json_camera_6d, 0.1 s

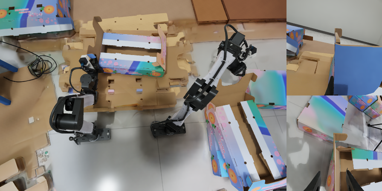R 511 -122 854, 73 42 54, 20 63 -75, 40. L -277 -221 918, 2 -97 23, 97 -3 -23, 3. Camera 1017, 3 -36 -93
{"right": {"position": [0.511, -0.122, 0.854], "rotation": [0.654, -0.655, -0.377, 0.199, 0.630, -0.750], "gripper": 0.040}, "left": {"position": [-0.277, -0.221, 0.918], "rotation": [-0.234, -0.232, -0.944, 0.972, -0.033, -0.233], "gripper": 0.003}}

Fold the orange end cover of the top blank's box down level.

{"right": {"position": [0.513, -0.118, 0.848], "rotation": [0.652, -0.656, -0.380, 0.192, 0.628, -0.754], "gripper": 0.039}, "left": {"position": [-0.278, -0.221, 0.916], "rotation": [-0.231, -0.229, -0.946, 0.973, -0.044, -0.227], "gripper": 0.000}}
